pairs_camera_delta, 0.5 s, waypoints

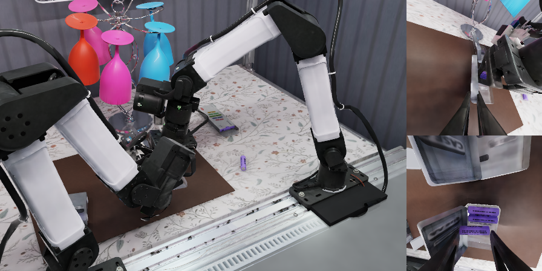R -88 75 970, -21 80 56, 91 -4 41, 50. L -111 89 906, -14 -10 99, 86 -51 7, 9. Camera 621, 0 -84 -54

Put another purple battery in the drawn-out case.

R: position x=+8 y=-3 z=+12 rotation rx=+0.2 ry=+0.4 rz=-0.8 grip=-3 | L: position x=+0 y=+0 z=+0 rotation rx=+0.2 ry=+0.0 rz=+0.0 grip=-5
